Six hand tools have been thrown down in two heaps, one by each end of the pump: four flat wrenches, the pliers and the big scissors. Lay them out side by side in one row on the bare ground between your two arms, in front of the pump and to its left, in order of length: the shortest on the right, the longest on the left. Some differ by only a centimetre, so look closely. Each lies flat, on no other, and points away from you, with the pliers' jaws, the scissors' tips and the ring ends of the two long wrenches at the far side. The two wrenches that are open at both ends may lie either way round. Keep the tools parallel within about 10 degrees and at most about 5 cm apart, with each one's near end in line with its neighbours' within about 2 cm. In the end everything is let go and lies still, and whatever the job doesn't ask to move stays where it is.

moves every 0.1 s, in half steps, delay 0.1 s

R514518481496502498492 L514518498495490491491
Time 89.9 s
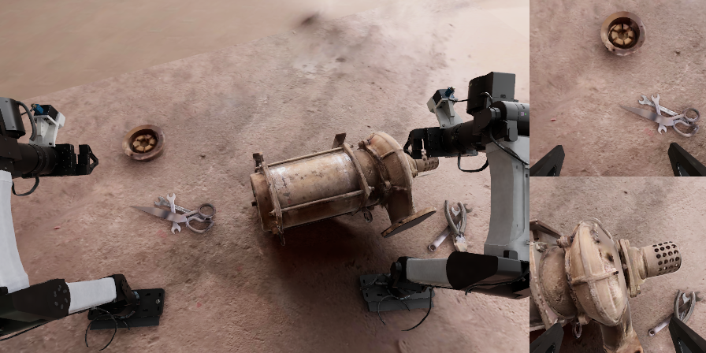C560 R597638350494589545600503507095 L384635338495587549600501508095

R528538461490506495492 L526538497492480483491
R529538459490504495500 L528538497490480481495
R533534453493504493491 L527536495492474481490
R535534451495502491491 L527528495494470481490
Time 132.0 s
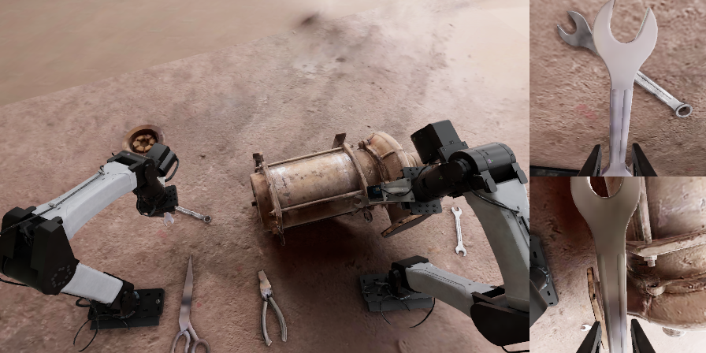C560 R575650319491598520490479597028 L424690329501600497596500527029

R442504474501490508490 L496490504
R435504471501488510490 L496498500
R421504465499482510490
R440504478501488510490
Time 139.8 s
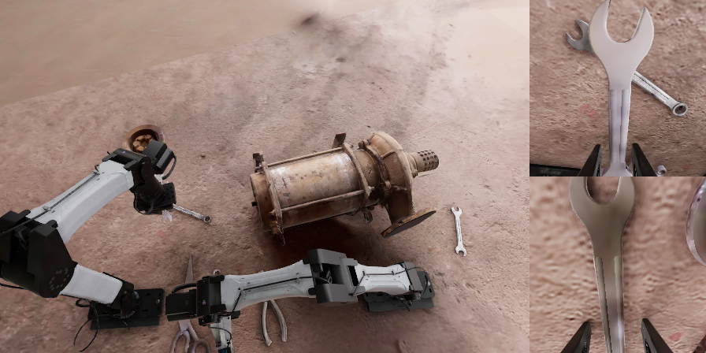C560 R467710264495600497403494478046 L423689330500600499596500527029

R504498504
R504498502
R504498502
R504498502
R504480502
R504462502
R506432505502508500500
R499406506501514508500
R501400506501516510500
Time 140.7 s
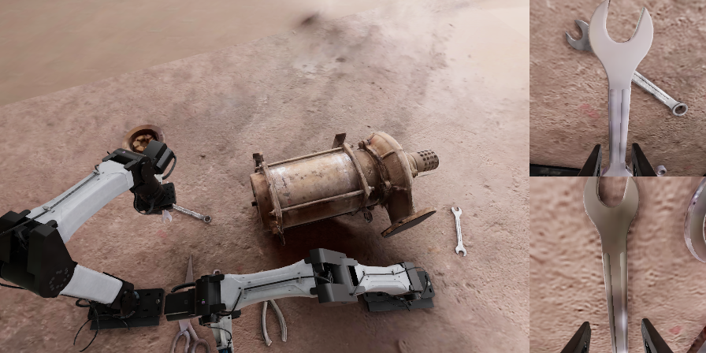C560 R468706264496600497402496479046 L423689330500600499596500527029

R515392514499524510500
R520378518499530512500
R528368523499536514500
R524392521499530512500
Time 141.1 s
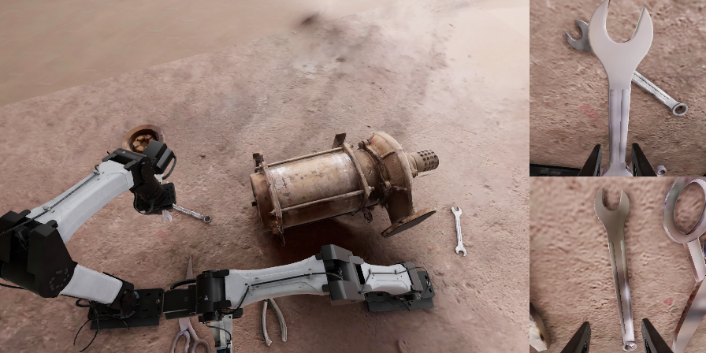C560 R471696264495600497401495487046 L423689330500600499596500527029

R539414530499532508500
R552432538499534506500
R566436545500538504500
R542434537499532512500
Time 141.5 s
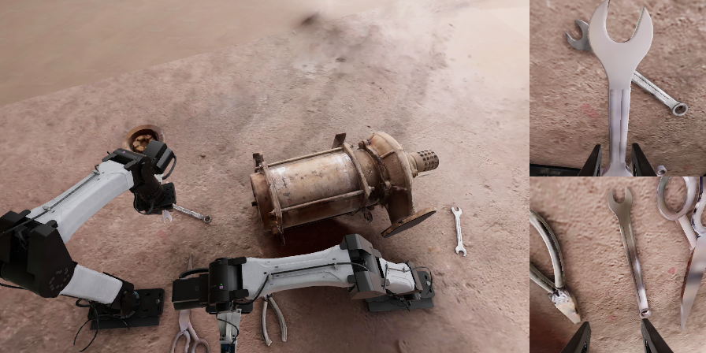C560 R481685268496600497400496503046 L423689330500600499596500527029

R536434536500532516500
R544442539500534516500
R558448544499536514500
R540452538501530514500
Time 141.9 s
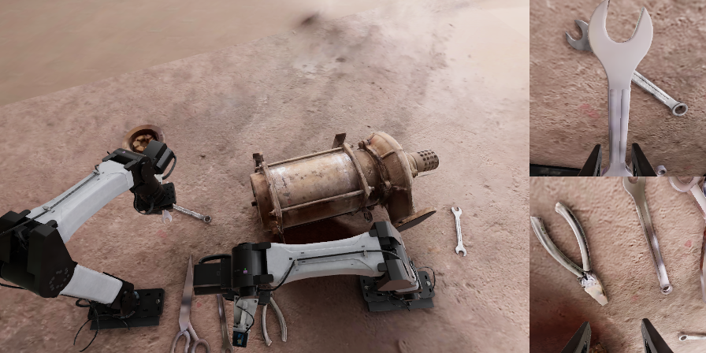C560 R489680273494600497401495515046 L423689330500600499596500527029

R538448540500532518505
R542452539500532516505
R560454545501536514500
R542454539501530514500
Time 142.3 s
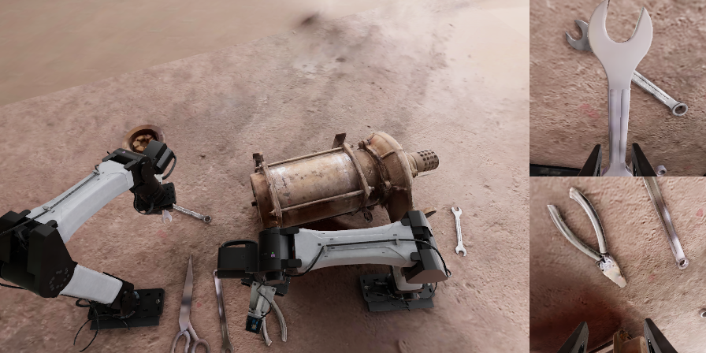C560 R500675279492600498405493531051 L423689330500600499596500527029

R542454539500532516500
R548456539501532514500
R564460545501536512500
R546460537501530512500
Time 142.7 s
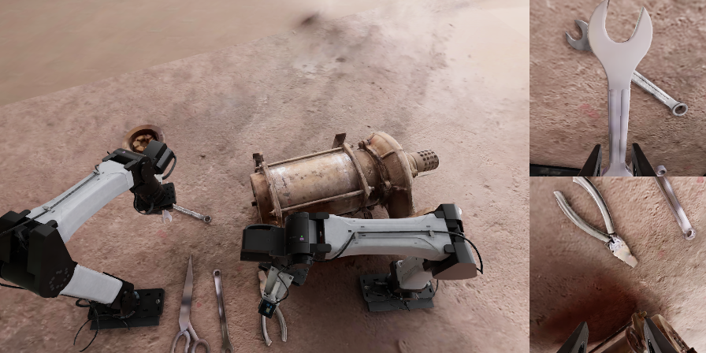C560 R509670285488599498411490545051 L423689330500600499596500527029

R551458536503530510500 L512500481
R556462538501532510500 L522500464502500500490
R572462546501536508500 L530500447
R558464538503530508500 L523498450
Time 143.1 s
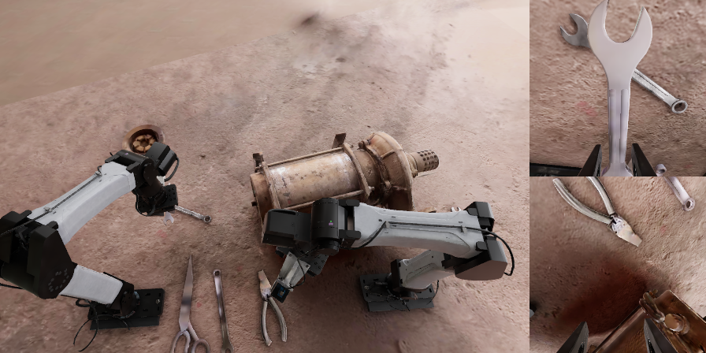C560 R517667289485599500418488556051 L425689327500600498597501526029

R557462534503528508500 L526494446506496499490
R560466537503530506500 L531496439506494497490
R574466544503534506500 L538498424506494497490
R560468537503528506500 L528496443506492499490
